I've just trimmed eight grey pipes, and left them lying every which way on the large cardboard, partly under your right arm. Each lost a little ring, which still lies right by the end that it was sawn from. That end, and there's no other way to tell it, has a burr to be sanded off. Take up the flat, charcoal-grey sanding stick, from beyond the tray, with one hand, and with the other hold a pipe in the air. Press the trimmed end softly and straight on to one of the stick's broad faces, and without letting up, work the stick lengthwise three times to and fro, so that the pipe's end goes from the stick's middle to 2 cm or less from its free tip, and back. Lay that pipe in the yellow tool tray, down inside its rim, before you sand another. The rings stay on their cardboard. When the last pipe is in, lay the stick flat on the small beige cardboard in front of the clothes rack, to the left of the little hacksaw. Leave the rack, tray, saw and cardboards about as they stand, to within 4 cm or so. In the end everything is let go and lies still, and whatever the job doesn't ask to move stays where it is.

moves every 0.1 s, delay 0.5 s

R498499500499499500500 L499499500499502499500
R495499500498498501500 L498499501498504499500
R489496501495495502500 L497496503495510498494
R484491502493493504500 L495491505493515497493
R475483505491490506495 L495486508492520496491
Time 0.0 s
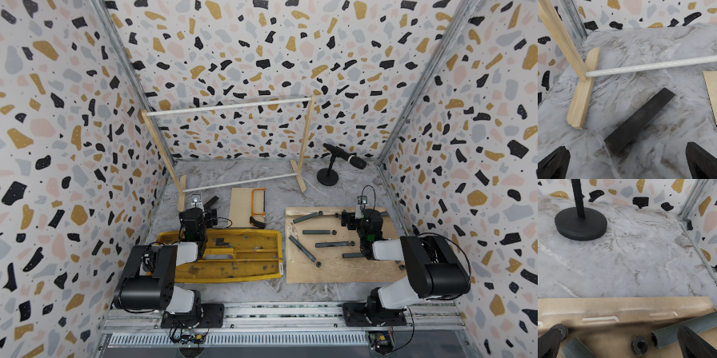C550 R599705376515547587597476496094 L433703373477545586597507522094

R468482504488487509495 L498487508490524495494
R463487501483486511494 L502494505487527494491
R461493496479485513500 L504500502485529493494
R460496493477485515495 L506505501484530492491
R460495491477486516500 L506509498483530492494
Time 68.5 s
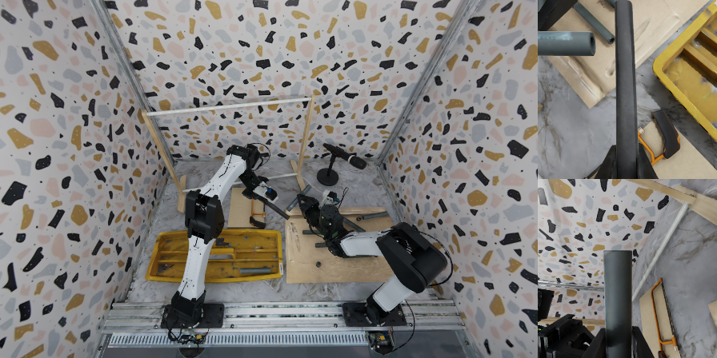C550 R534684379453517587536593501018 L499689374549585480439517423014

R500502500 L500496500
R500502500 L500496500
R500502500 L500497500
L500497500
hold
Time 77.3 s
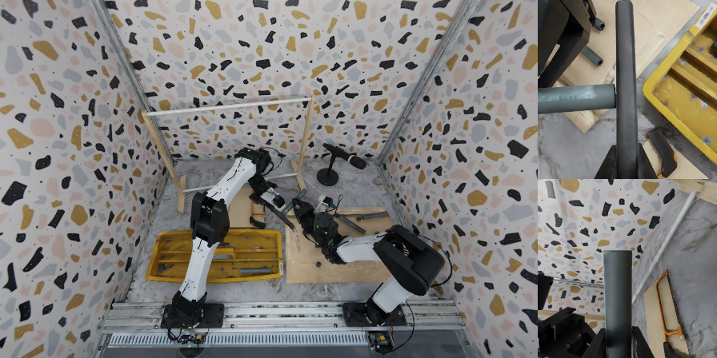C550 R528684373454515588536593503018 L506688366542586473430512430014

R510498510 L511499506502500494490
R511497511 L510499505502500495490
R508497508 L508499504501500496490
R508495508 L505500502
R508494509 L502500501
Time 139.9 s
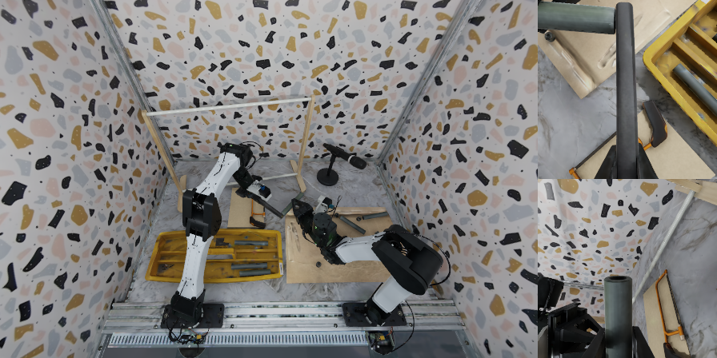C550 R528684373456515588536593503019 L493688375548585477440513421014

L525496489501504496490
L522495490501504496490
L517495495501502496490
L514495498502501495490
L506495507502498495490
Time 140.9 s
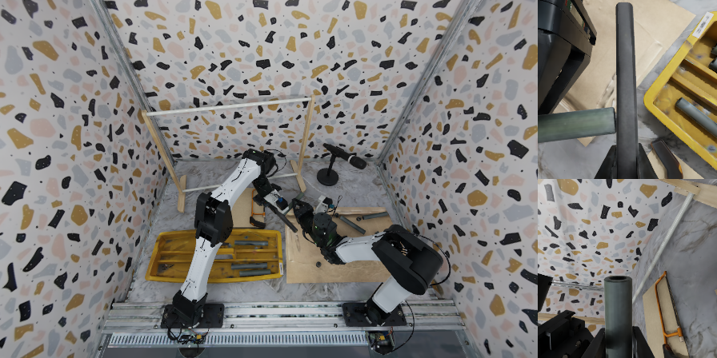C550 R528684373456515589536593502019 L508689364542585470427512433014

L474496528503489497490
L481496523503491497490
L483497522503491497490
L486497520504492497490
L493497515503494497490
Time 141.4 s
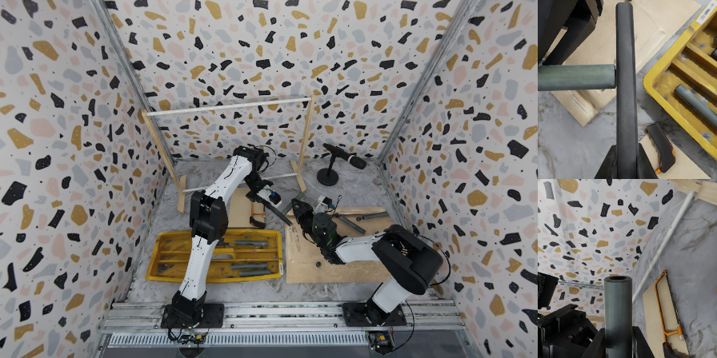C550 R528684373455515588536593503019 L501688370546585473434513426014

L496497513503495497490
L505497507503498497490
L514497502503501498490
L526497494503504497490
L536497487503507497490
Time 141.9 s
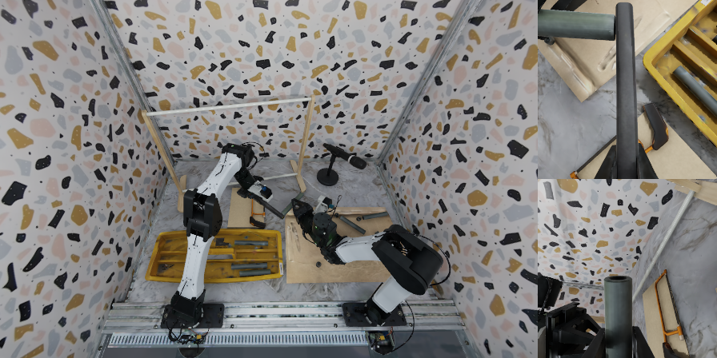C550 R528684373456515588536593502019 L493688375548585477440513421014

L535497487503507497490
L536496483502507497490
L533496484501507497490
L528496487501505497490
L526495488501505496490
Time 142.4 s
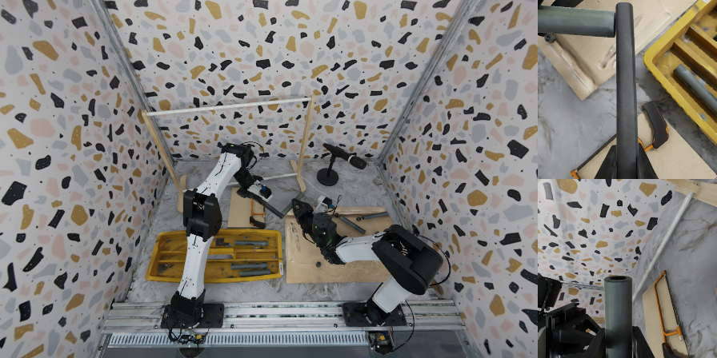C550 R528684373456515588536593502019 L495688374548585477439513422014

L524495491502504496490
L518495496502502495490
L514495500502500495490
R503499504 L511495502502499495490
R507498508 L510495503502499495490
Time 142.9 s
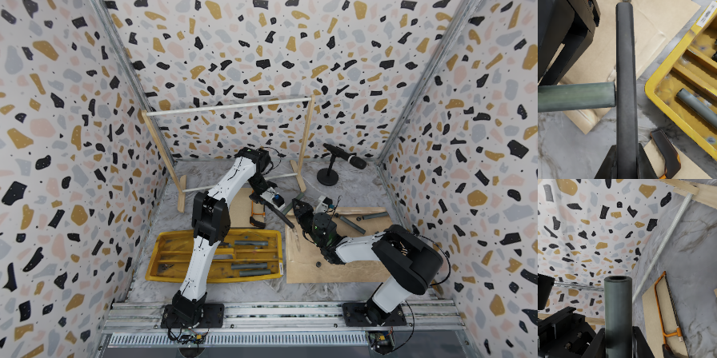C550 R528684373457515589536593502019 L505689367544586472430513430014

R509497510 L510495503502499495490
R510496511 L509495502502499495490
R507496508 L507496501501499497490
R508496509 L504497499
R508496510 L502498499
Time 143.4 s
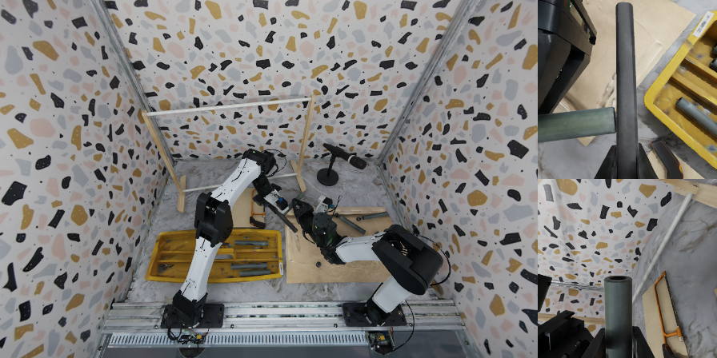C550 R528684373456515589536593502019 L509689364542586470427512433014

R510496511
R510495512
R510495512
R509494511502503500490 L498500501
R508493510502504500490 L497501501
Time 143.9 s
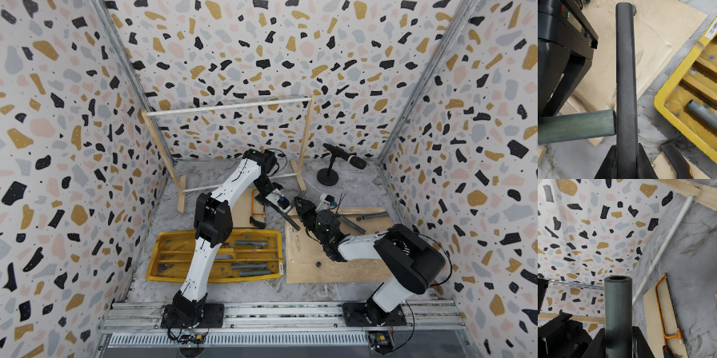C550 R530684375454515587535594502019 L511688365546584472428517432014

R508493510502504500490 L497501500
R507493509502504500490 L497503499
R507493509502504500490 L497503500
R507494508502504499490 L497503500
R507496506502504499490 L497503500
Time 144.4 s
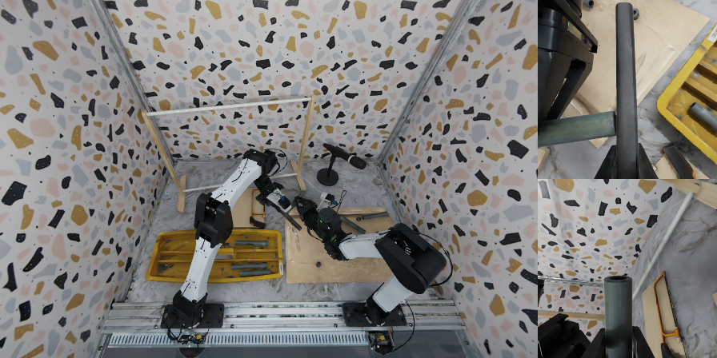C550 R531685376451516586535594502019 L512687365547584473429518432014

R506499504501504499490 L497504499
R505500503501503499490 L497504499
R504500502 L497504499
R502500502 L497503499
L498503499
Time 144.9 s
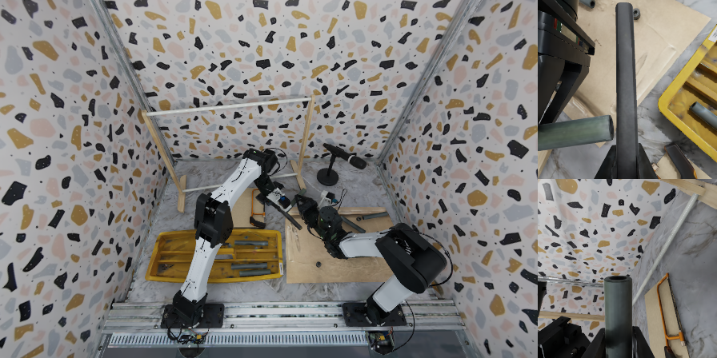C550 R531683377451515586534594503019 L512687366548584473429519432014

L499503499
L500503499
L500502500
L499502500
L500502500
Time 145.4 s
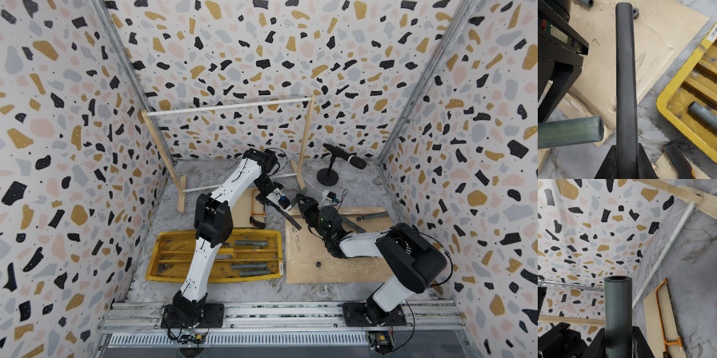C550 R532683378454515587535593503019 L512687365547584473429518432014

L500502500
L500502500
L500502500
L500502500
L500502500
hold
L500502500
hold
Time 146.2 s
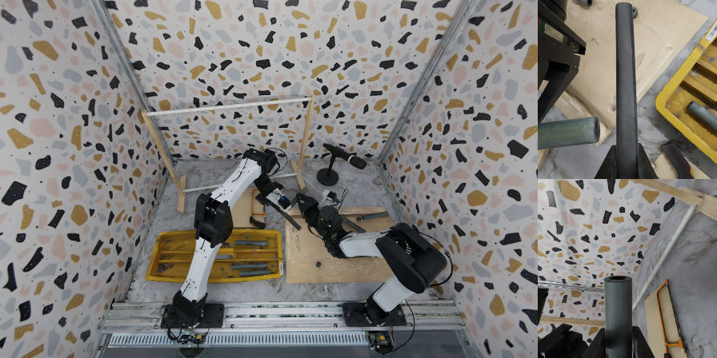C550 R533682378454514588535594503019 L512687365546584473428517432014

hold
R500500499499498500490 L496502503499499500490
R500500499498497499490 L492502507499497500490
R500500499496493498490 L481502516499494500490
R499500499494490497490 L470501524500490499490
R498499497495490497490 L470501524500491499490
R496497495495487496490 L468500524500490499490
R495498493494485495490 L469498523501491499490
R496499494493483494490 L467498524501490499490
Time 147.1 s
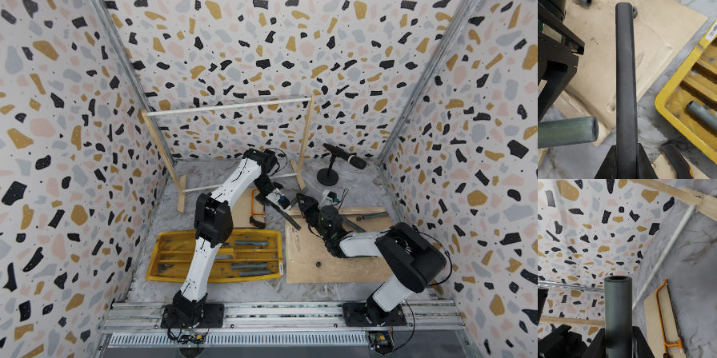C550 R533683378454515587536593503019 L511687366546584473429517432014

R496498493494486495490 L475498519501492499490
R495500492494485494490 L472498518501492499490
R494502490493484494490 L470498518501491499490
R496501491493482493490 L464498521501490499490
R497499491495486495490 L471498517501492499490
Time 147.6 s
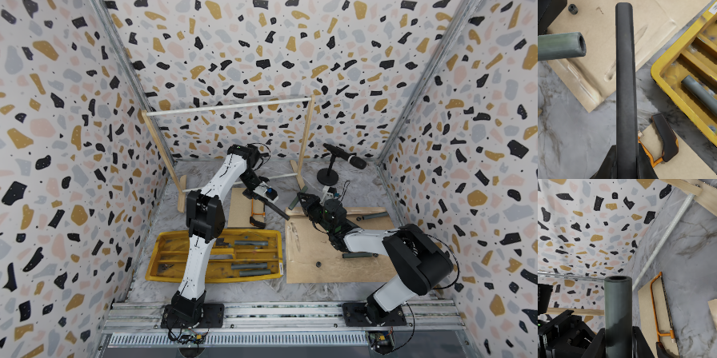C550 R534683379446521582538592501019 L499688373549584478438516423014

R496498490494484494490 L469498516501491499490
R496499488493481492490 L469497516502491499490
R497498490494482493490 L473496514502492499490
R498499489494480491490 L476497512502493499490
R497505486492477489490 L480496510502495499490
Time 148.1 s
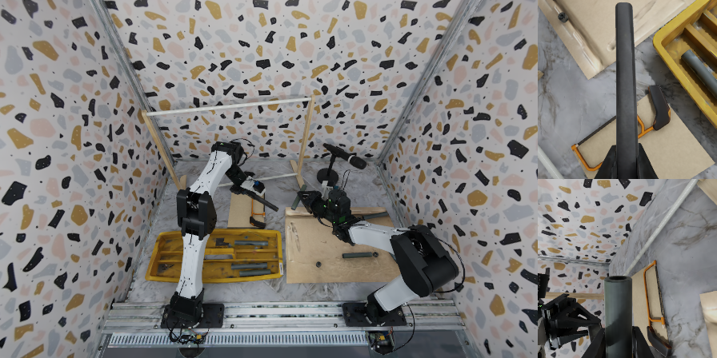C550 R534683381436531570545590501019 L485688381552584485450515415014

R497508486491474487490 L489497507502497499490
R498512486490473486490 L495497505
R499517482489472484490 L498496504
R499519478489472484490 L499497503
R500517476490472484490 L499497503
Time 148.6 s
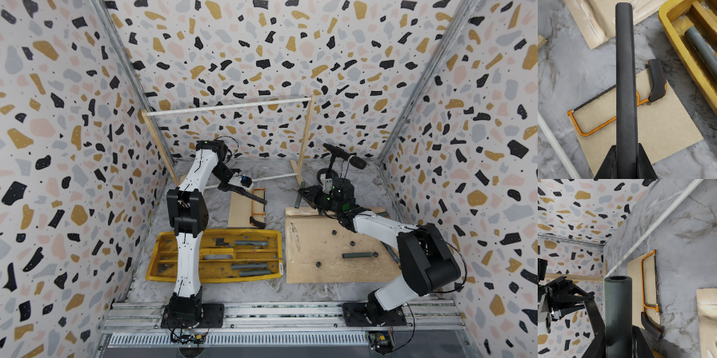C550 R535681382428539557551586506019 L474688385553584490460515410014

R501516475490472484490 L499496503
R501516474491472484490 L499497503
R501516473492472485490 L499497503
R498517468492473485490 L499497503
R494517465493473485490 L500497503
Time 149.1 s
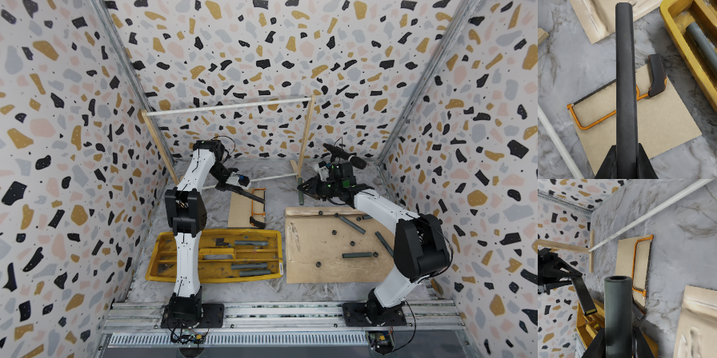C550 R535679384423553537561577518019 L472688386554584491461515409014

R488517461494473485490 L501497502
R482518458496473484490 L501497502
R476520454497474484490 L501497501
R475522454498475484490 L502497501
R475522456500476484490 L501497501
